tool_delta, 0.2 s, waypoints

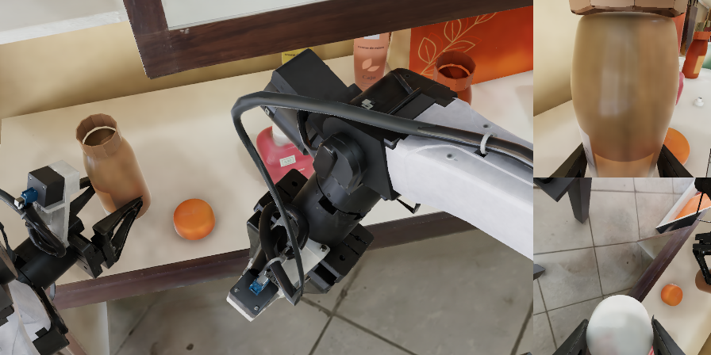R -32 616 313, -45 89 -7, -73 -33 60, 51. L -234 686 455, 62 6 78, 78 0 -62, 58. Camera 759, -6 82 56, 100 7 0

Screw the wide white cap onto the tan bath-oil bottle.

R500500500500500500459 L503532490491501506460
